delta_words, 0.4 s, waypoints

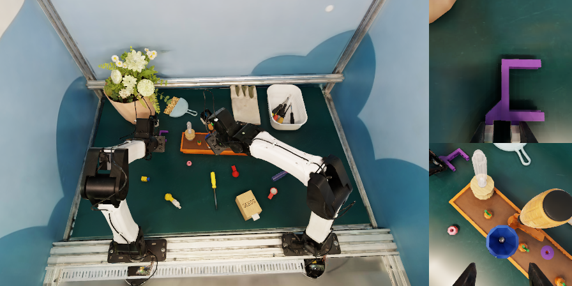R 6 770 455, -34 80 49, 76 -7 64, 52. L -250 917 522, 3 83 55, 100 0 -4, 30. Camera 935, 1 87 49, 100 -1 0

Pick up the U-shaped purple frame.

R right 0 tipaway 0 open 1 L right 1 up 40 tipaway 1 close 30
